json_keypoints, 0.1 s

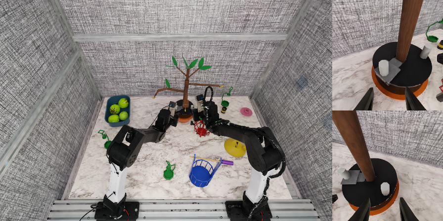R 510 -101 143, 85 31 -43, 34 -94 0, 44. L 500 22 118, 84 -43 -33, -45 -89 1, 44. Camera -123 70 887, 64 0 -77, 0 -100 -1
{"right": {"points": [408.4, -138.1, 195.4, 499.0, -71.1, 143.3, 520.8, -131.0, 143.3]}, "left": {"points": [398.8, 73.2, 157.5, 485.3, -7.0, 118.6, 514.4, 50.3, 118.2]}}

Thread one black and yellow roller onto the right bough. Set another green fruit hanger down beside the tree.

{"right": {"points": [383.8, -168.4, 214.5, 475.2, -103.2, 161.2, 496.1, -164.1, 161.5]}, "left": {"points": [367.4, 93.8, 185.6, 456.0, 14.1, 150.6, 484.5, 71.5, 150.7]}}
